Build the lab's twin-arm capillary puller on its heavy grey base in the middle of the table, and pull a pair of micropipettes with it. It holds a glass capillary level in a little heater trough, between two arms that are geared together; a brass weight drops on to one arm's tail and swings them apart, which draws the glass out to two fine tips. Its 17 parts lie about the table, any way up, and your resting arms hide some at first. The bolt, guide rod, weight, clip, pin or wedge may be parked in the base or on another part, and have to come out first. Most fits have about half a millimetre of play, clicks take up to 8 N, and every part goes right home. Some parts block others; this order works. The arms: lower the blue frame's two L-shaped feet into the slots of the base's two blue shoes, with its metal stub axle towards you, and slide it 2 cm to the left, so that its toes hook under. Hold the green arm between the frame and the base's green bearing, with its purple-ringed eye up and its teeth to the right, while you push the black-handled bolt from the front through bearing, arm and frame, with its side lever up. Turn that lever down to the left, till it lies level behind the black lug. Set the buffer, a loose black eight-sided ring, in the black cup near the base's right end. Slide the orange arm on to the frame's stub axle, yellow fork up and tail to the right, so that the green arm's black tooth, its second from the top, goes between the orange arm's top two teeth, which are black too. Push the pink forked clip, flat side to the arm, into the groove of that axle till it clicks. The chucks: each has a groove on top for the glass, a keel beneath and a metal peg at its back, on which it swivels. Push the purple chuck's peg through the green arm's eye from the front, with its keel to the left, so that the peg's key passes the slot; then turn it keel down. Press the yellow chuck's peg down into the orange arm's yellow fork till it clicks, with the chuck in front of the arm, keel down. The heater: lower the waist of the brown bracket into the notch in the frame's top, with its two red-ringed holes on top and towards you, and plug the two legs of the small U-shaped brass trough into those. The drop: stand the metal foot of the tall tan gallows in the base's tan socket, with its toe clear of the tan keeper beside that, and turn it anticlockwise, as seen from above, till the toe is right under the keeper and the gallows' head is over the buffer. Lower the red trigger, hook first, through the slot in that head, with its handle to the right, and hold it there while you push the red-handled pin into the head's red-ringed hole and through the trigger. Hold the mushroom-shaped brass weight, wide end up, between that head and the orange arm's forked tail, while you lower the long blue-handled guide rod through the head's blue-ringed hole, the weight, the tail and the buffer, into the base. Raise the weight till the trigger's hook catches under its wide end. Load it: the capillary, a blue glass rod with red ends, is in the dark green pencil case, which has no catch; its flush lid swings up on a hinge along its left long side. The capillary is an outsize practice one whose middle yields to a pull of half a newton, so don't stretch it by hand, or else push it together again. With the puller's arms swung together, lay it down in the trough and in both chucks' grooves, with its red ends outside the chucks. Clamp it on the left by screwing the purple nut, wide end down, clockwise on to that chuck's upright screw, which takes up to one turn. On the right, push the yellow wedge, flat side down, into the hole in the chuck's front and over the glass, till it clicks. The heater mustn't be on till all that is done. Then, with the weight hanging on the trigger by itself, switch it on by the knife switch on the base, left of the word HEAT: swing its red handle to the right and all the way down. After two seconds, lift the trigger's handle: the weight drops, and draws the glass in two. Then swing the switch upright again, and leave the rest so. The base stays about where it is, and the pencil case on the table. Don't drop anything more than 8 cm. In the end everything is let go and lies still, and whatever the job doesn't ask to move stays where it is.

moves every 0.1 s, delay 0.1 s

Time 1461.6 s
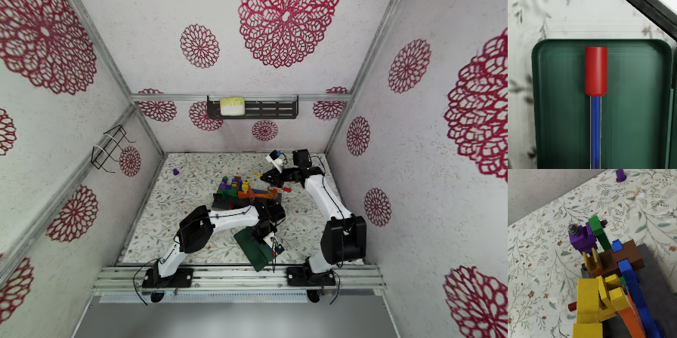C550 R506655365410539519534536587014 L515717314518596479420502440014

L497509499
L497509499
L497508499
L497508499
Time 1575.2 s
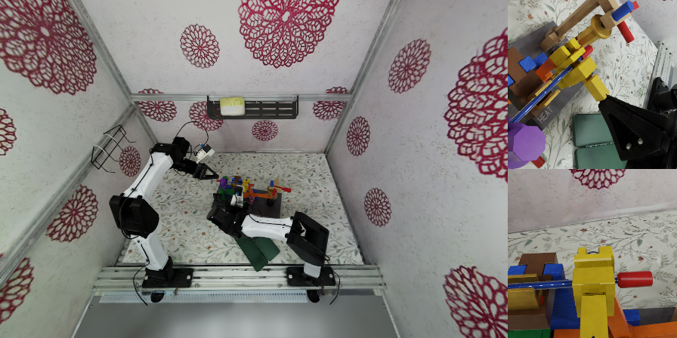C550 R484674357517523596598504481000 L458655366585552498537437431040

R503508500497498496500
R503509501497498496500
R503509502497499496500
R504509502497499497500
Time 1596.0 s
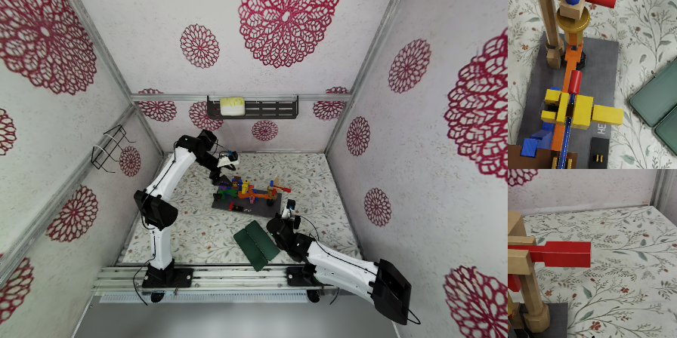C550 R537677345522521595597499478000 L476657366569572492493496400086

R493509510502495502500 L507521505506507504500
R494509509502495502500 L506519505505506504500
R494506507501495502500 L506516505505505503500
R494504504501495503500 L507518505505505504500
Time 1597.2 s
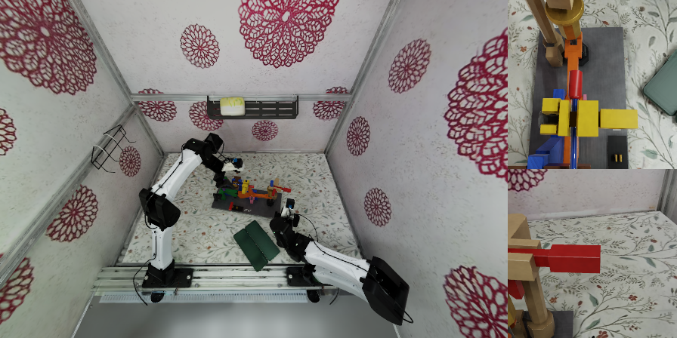C550 R536679348520519596598499480000 L479663367566575492482505402086

R496505501499497502500 L502507503
R496505501499497501500 L502507503
R496505501499497501500 L502507503
R496505501499497501500 L502508503
R496505501499497502500 L502508503
R496505501499497502500 L502508502
R496505501499497502500 L502508502
R497505501499497501500 L502508502
R497505501499497501500 L502508502
R497505501499497501500 L502508502
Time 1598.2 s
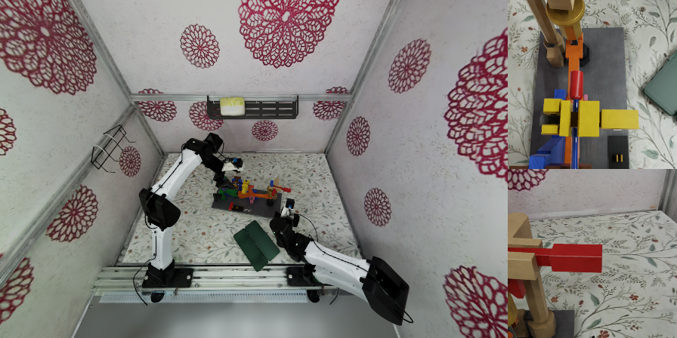C550 R536679348519519596598499480000 L480663367566575492482506402086

R497505501500497502500 L502508502
R497505501 L502508502
R498505501 L502508502
R497504501 L502507502
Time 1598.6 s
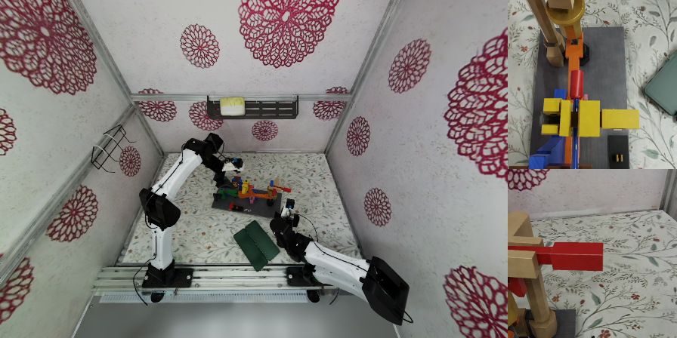C550 R536679348519519596598500481000 L480664367565576492482505402086

R497504501 L501504501
R498504501 L500501501
R498504501
R498504501
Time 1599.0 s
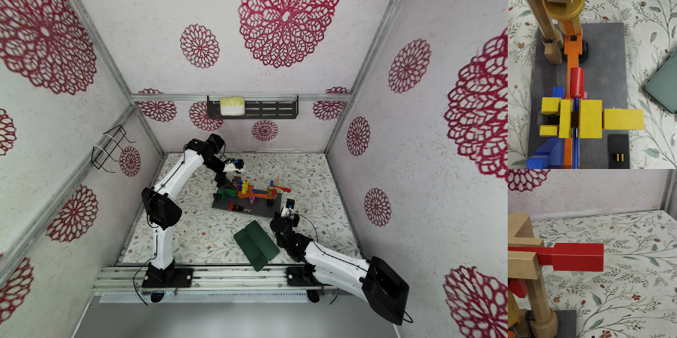C550 R536679348519519596598500481000 L480665368564576492482505402086

R498504501 L502502501
R498504501 L505505500
R498503501 L507508500
R498501501 L509511499501500501500
L508510500
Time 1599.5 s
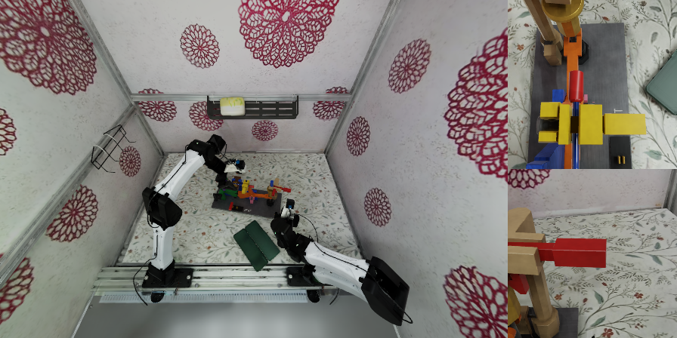C550 R536680348517519597598501482000 L482667367564576491480505402086

L507508500
L505505501
L504505501
L504504500
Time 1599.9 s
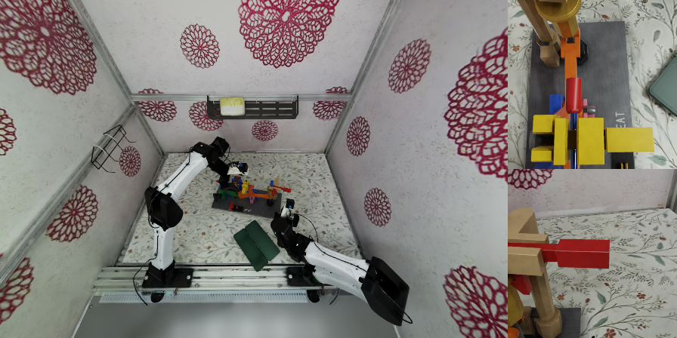C550 R535680348516519597599501483000 L484670368563577491480506402086

L505504499
L503501499
L502498499
L500497500
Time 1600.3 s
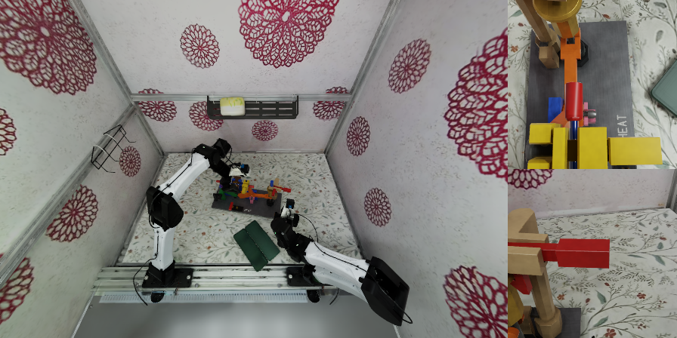C550 R535680348516519597599501483000 L485672367563577491480506402086

L499497499
L499497499
L499497499
L499497499
L499497499
L499497499
L499497499
L499497499
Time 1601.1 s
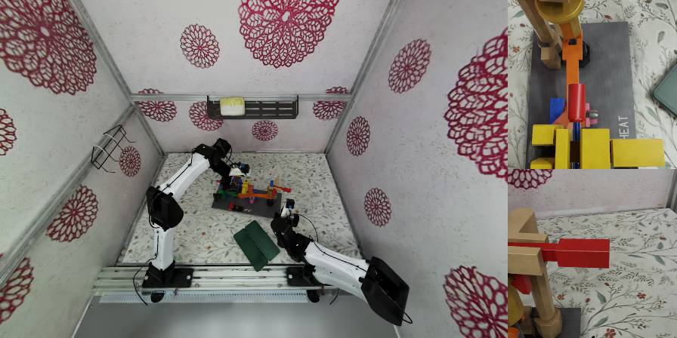C550 R535680348516519597599501483000 L485672368563577492480506402086

L499497498
L499496499
L499495499
L499493499
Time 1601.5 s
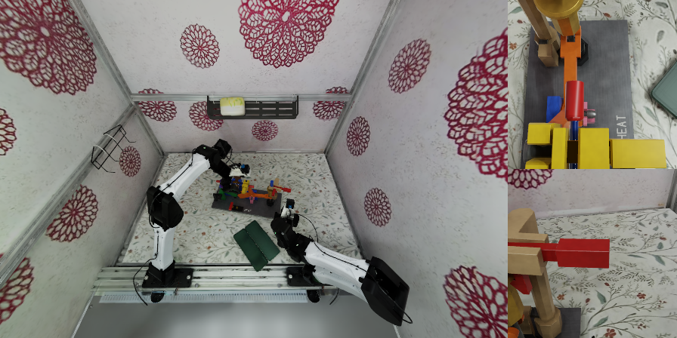C550 R535680348516519597599501483000 L485673368563577491481504402086

L500493499
L500493498
L499493499
L499493499
L499493499
L500493498
L500493498
L499493499
L499495499
L499496499
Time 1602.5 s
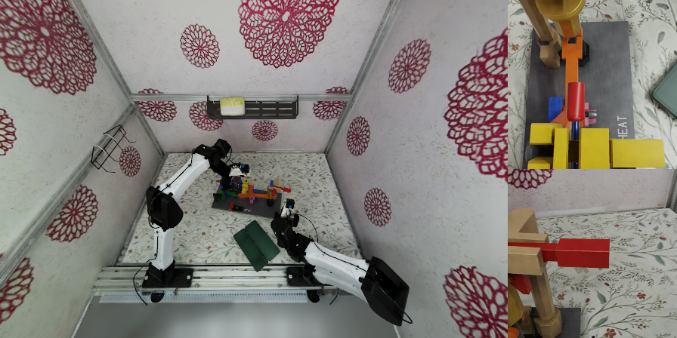C550 R535680348516519597599501483000 L485672368563577492481505402086

L500496499
L500495499
L500494499
L499494499
L499494499
L499494499
L500494499
L500494499
L500494499
L499494499
L499494499
L499494499
L500494499
L500494499
L500494499
L499494499
L499494499
L499495499
L500495499
L500496499
L500496499
L500496500
L499496500
L500496500
L500496500
L500496500
L500496500
L500496500
L500496500
L500496500
L501495500
L503494499
L502495500
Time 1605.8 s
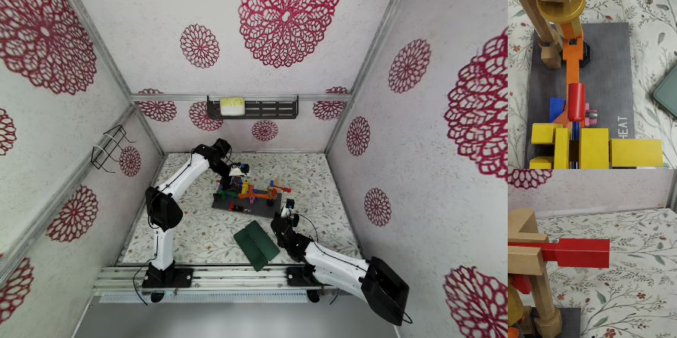C550 R535680348516519597599501483000 L485671368563577492481506402086

L502497499
L500499500
L498500500
L498500501
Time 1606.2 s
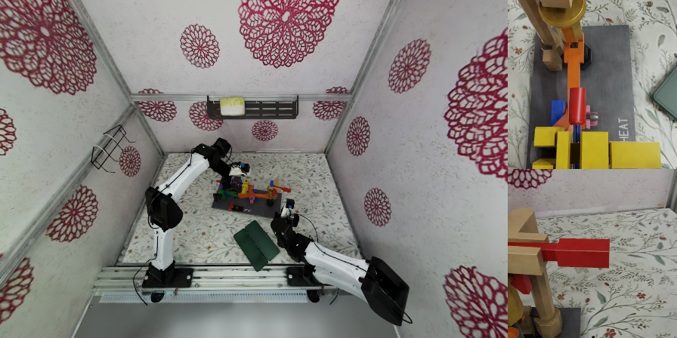C550 R535680348516519597599501483000 L486670367563577492481506402086

L497501501
L498501500
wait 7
L500502499
L502503499
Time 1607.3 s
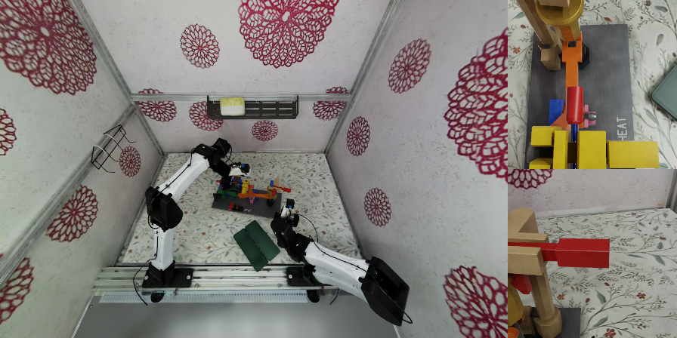C550 R535680348516519597599501483000 L485671367563577492481505402086

L503504499
L505503500
L506503501
L507503501
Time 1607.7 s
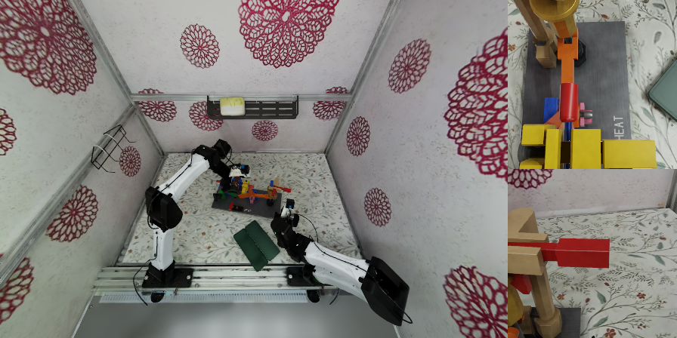C550 R535680348516519597599501483000 L485672367563577491481505402086

L507503501
L507504501
L508503501
L508504501
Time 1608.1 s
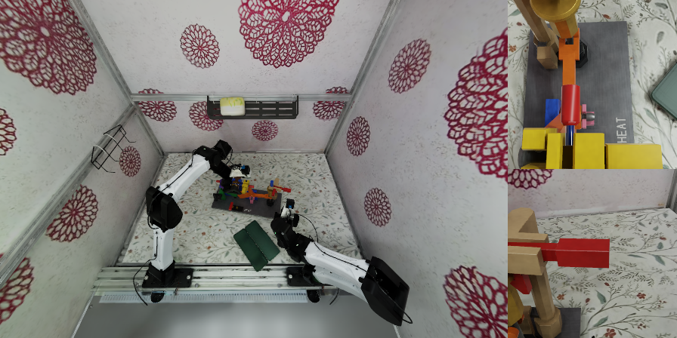C550 R535680348516519597599501483000 L486673367563577492481505402086

L507505501
L507506500
L507505501
L507504501
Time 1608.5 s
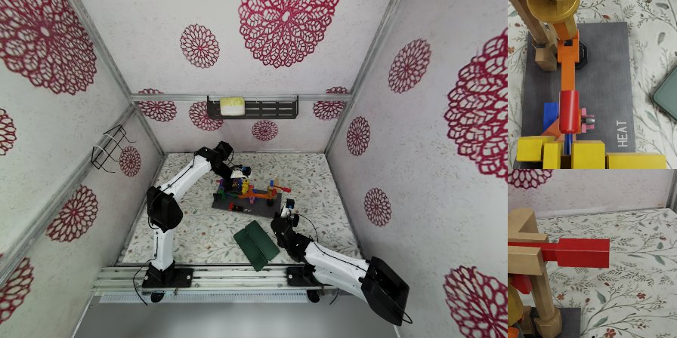C550 R535680348516519597599501483000 L487675366563577491480505402086

L506502501
L505502501
L504500501
L504499501
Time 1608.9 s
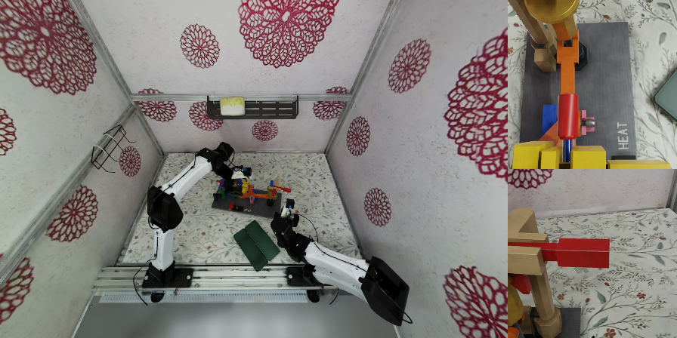C550 R535680348516519597599501483000 L488676367563577492480505402086

L504499501
L504499501
L504499501
L504499501
L504499501
L504499501
L503499501
L503499501
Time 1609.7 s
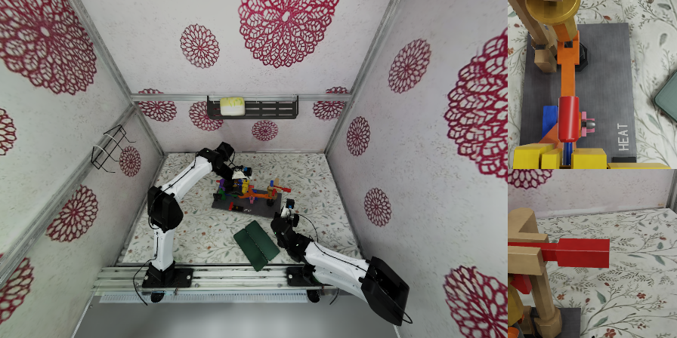C550 R535680348516519597599501483000 L488676367563577492481505402086

L503499501
L503499501
L503499501
L502499501
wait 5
L501499501501500500495
L501499501501500500495
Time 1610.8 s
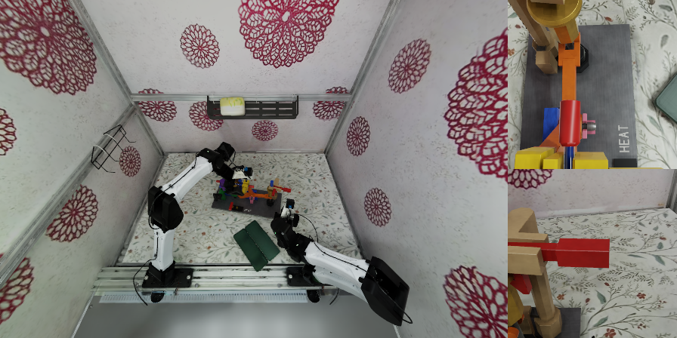C550 R535680348516519597599501483000 L488676367563577492481505402085

hold
hold
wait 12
L500500500500500500495
L500500500500500500495
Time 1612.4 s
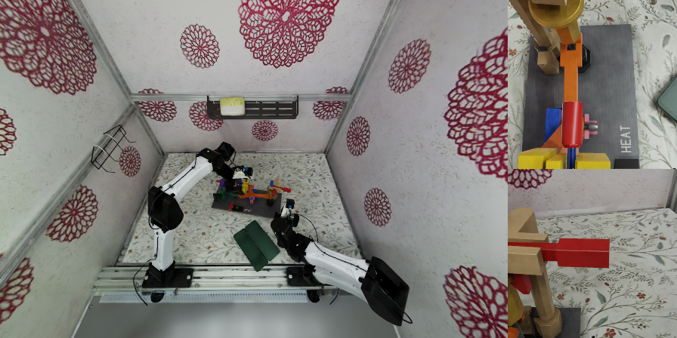C550 R535680348516519597599501483000 L489676367563577493481506402080

hold
hold
hold
hold
hold
hold
hold
hold
hold
hold
hold
L499500501
L499501501
L500500500
L500501500
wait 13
L500501499500501500495
L500501500500501500495
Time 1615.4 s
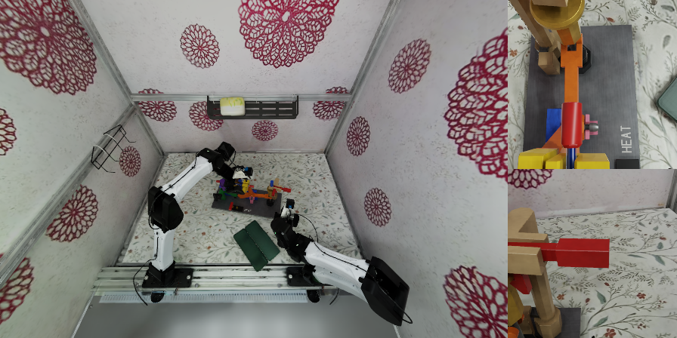C550 R535680348516519597599501483000 L489675367563577493481506402076

L500501499500501500495
L500501499500500500495
hold
L500501499499500500506
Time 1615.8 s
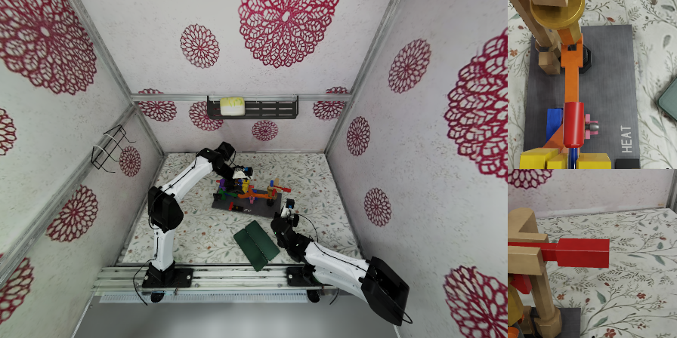C550 R535680348516519597599501483000 L489675367563577493481507402075

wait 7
L500501500500501500514
L500501500500501500512
L500501500500501500508
L501502499
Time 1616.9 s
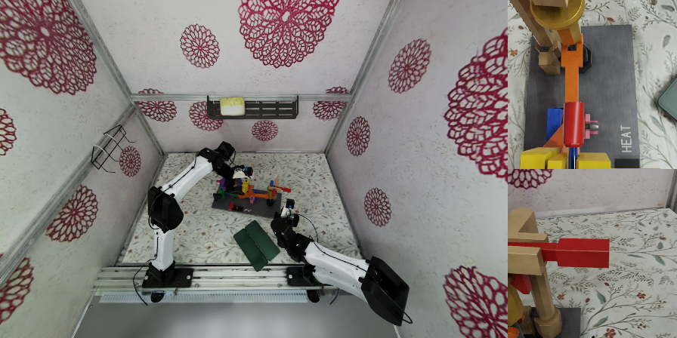C550 R535680348516519597599501483000 L489675367563577493481507402086

L501503499
L500503500
L500503500
L500502500
L500502499
L500503500
L500503500
L500503500
L501503500
L501503500
L501502499
L500503500
L500503500
L500503500
L501503500
L501503500
L500502500
L500502500
L500502500
L501502500
L501503500
L501503500
L500502500
L500503500
L500502500
L500503500
L501502500
L497499501
L493495502499499500500
L491492502
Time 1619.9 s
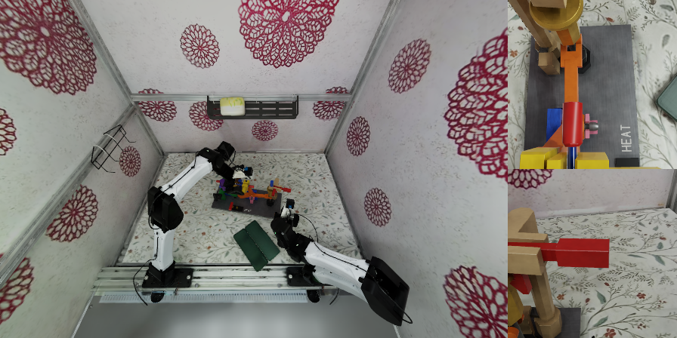C550 R535680348516519597599501483000 L489674367563577493480507402086

L489491502
L484487502
L482483502
L480482501
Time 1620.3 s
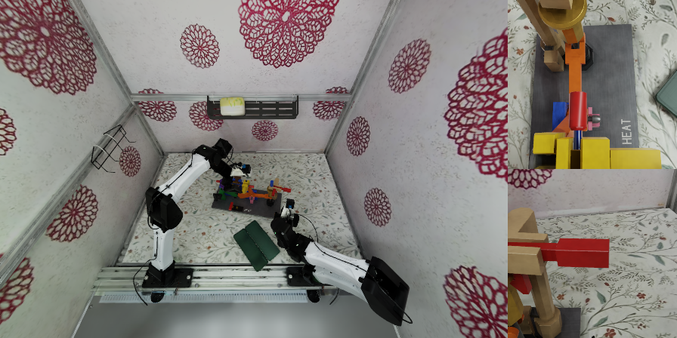C550 R535680348516519597599501483000 L485669368563577495481508402086

L480482500
L486493498496501501500
L492502497495501501500
L497511496494501501500
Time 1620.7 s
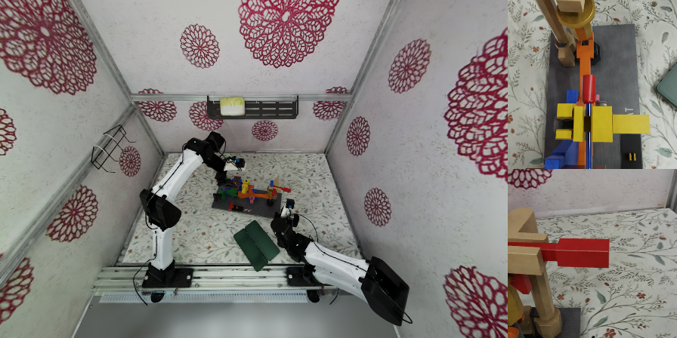C550 R535680348516519597599501483000 L481662369564577497482511402086

L498513498494501501500
L499512500495500501500
L499512500495500501500
L499511501496500500500
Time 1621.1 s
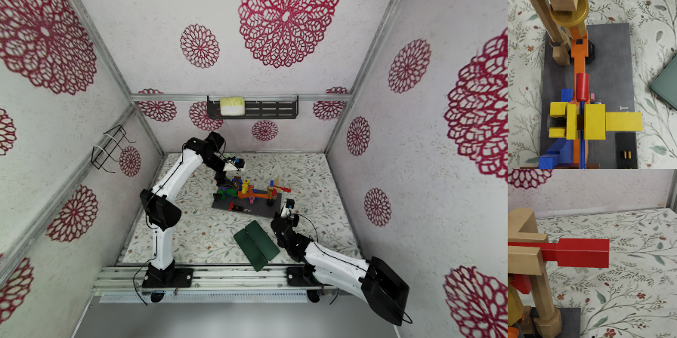C550 R535680348516519597599501483000 L480662368564577495481510402086

L500510501496500500500
L500510501496500500500
L499510501496500501500
L499510501496500500500
L500510502496500500500
L500509502497500500500
L500510502497500500500
L499509502497500500500
L499509501496500500500
L499510501496500501500
L499510501496499500500
L500509502497499500500
L499509502497499500500
L499509501496500500500
L499509501496500500500
L499509501496499500500
L499509501496499500500
L499509502496499500500
L511504497496499500500
L522498494495499499500
L536497491494499497460
L544500487493499497460
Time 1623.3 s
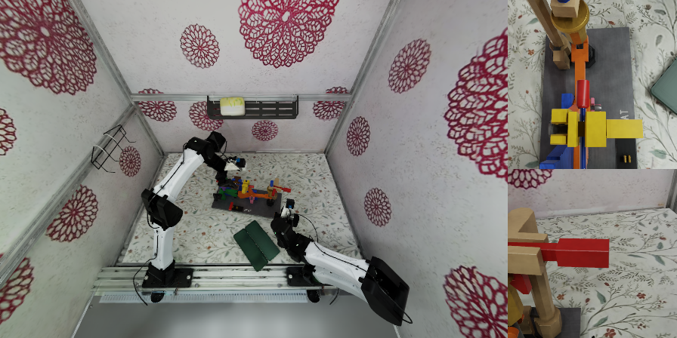C550 R535680348516519597599501483000 L483660367564576495481510402077

L540506488492498497460
L539515493492497497460
L539520496493497496463
L537524498493497496484
